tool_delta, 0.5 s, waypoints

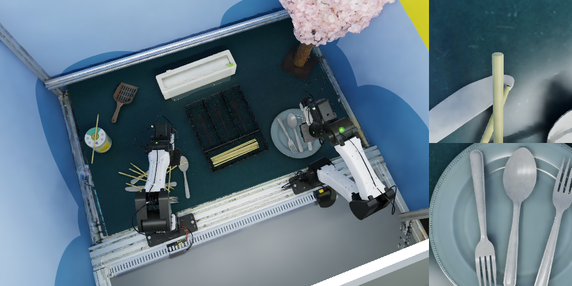R 339 1175 425, -13 92 37, 94 0 33, 22. L -182 1309 343, 1 99 12, 100 0 -5, 15. Camera 1364, 0 95 30, 100 0 0

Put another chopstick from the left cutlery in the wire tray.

R500500500500500500501 L499500528501498500499
